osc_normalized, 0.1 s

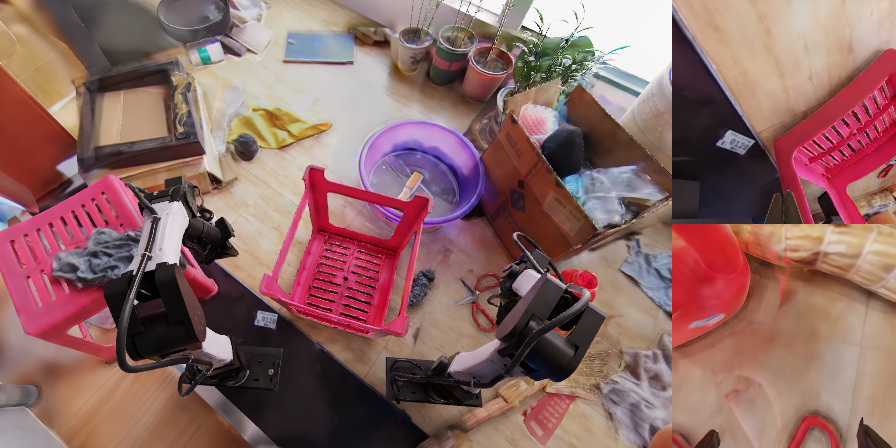R 183 -469 83, -17 -44 -88, -93 36 0, 74. L 260 272 200, 4 -38 -92, 61 -72 32, 0. Camera -25 16 1001, 43 1 -90, 7 -100 2

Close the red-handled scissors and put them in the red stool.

[-0.007, 0.057, 0.015, 0.046, -0.003, -0.093, -0.63, 0.000, 0.000, 0.000, 0.000, 0.000, 0.000, 1.00]
